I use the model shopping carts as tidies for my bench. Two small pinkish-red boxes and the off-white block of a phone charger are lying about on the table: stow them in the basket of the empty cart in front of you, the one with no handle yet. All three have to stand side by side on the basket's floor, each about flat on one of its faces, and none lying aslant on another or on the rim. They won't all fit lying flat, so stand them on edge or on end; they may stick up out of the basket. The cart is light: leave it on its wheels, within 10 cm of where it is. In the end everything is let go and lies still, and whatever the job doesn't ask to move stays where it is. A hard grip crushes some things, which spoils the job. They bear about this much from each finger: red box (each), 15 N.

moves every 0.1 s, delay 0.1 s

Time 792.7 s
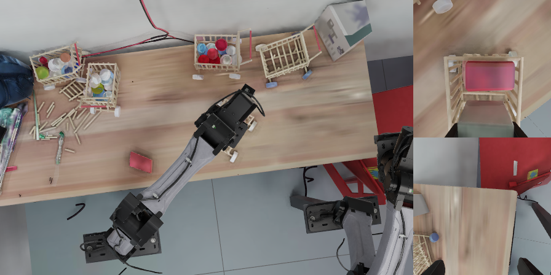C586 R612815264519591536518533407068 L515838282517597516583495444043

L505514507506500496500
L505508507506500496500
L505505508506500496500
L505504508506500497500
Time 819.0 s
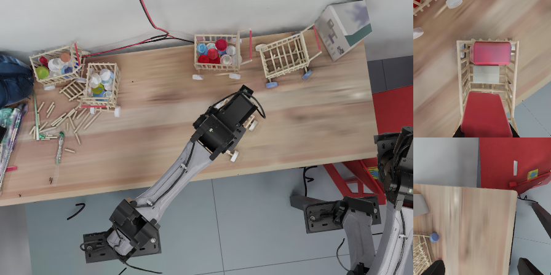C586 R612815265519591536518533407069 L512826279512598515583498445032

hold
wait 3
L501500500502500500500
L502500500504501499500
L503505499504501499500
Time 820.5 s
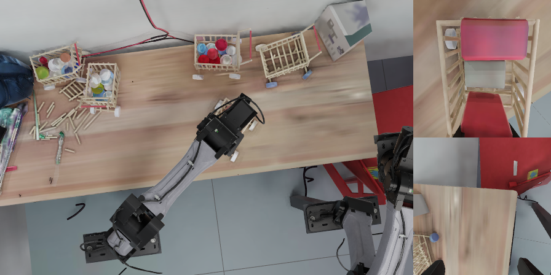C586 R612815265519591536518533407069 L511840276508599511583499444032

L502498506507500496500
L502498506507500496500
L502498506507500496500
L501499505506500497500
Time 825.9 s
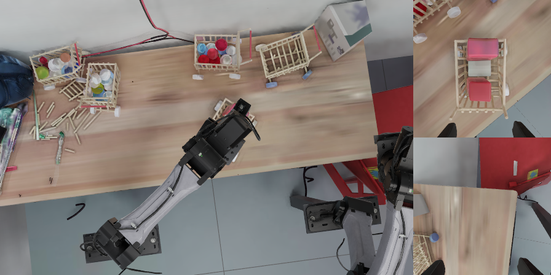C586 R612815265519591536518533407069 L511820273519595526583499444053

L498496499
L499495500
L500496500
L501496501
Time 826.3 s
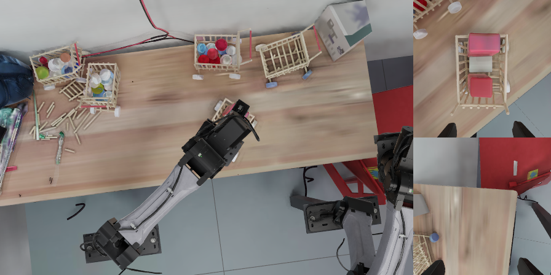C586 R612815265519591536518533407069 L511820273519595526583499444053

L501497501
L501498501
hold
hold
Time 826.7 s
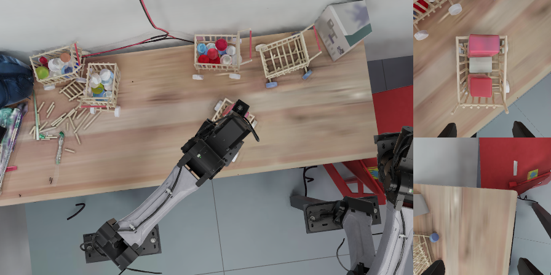C586 R612815265519591536518533407069 L511819273519595526583499444053

hold
hold
hold
hold
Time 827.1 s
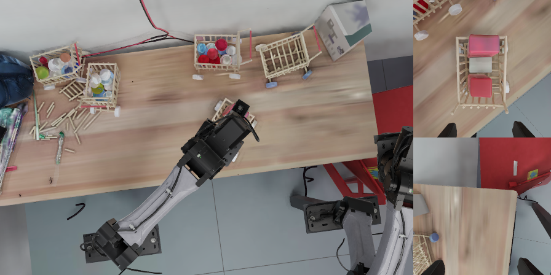C586 R612815265519591536518533407069 L511819273519594527583499444053

hold
hold
hold
hold
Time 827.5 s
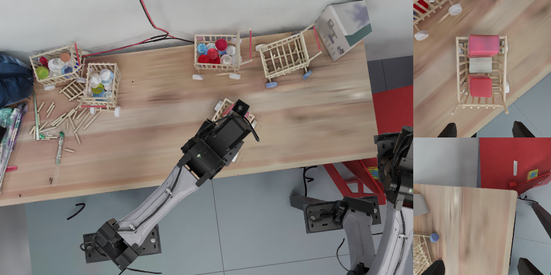C586 R612815265519591536518533407069 L511819273519594527583499444053

hold
hold
hold
hold
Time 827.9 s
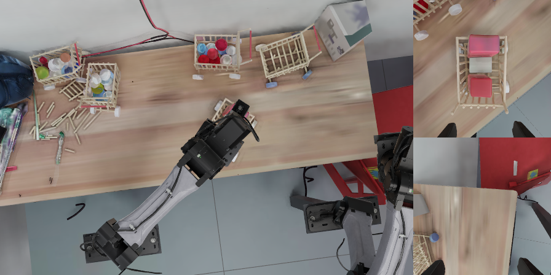C586 R612815265519591536518533407069 L511819273519594527583499444053

done
